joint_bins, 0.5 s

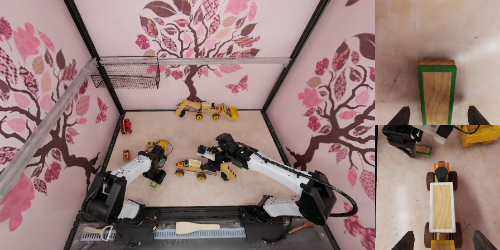R joints 40 78 53 -27 -26 -29, 222 -25 162, 15 70 -70, 98 -21 0, 59. L joints -20 81 40 -49 0 6, 190 233 27, 0 1 -100, -45 -90 -1, 58. Camera -123 63 887, 63 -1 -77, -2 -100 0

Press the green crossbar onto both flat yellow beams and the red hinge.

128 128 128 128 128 128 165 128 129 127 130 128 128 164
